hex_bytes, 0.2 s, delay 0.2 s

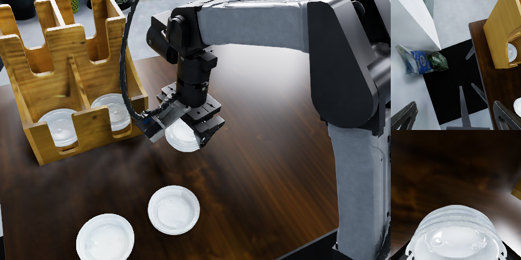R 35 502 446, 1 100 0, -65 1 76, 89. L -421 240 280, -13 87 47, 98 3 21, 93. Camera 554, 7 75 66, 99 -10 0

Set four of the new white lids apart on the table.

801804844800800800151800800800800800800000
